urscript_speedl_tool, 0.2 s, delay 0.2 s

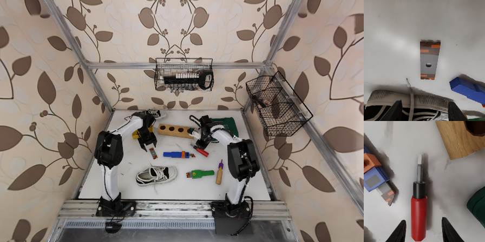R 114 835 481, -19 97 15, 58 -1 82, 45. L -213 829 458, 13 97 -23, 87 0 49, 54. Camera 912, -1 77 63, 100 1 0

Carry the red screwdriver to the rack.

speedl(in_tool([0.037, 0.006, -0.014, -0.03, -0.42, -0.01]), a=5) # right
rq_move(132) # right
speedl(in_tool([0.000, 0.000, 0.000, 0.00, 0.00, 0.00]), a=5) # left
rq_move(105) # left
